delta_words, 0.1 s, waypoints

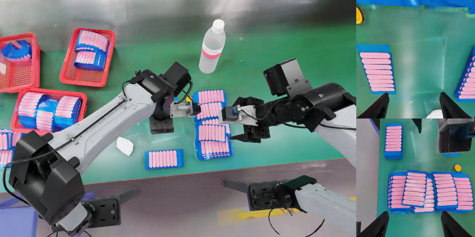R 154 561 129, -57 82 -4, -5 1 100, 72. L -50 636 166, 0 100 0, 10 0 -100, 71. Camera 700, 0 97 26, 100 0 0

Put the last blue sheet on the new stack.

R right 1 near 1 tipaway 0 open 1 L left 5 down 15 away 40 cw 2 tipleft 1 open 1
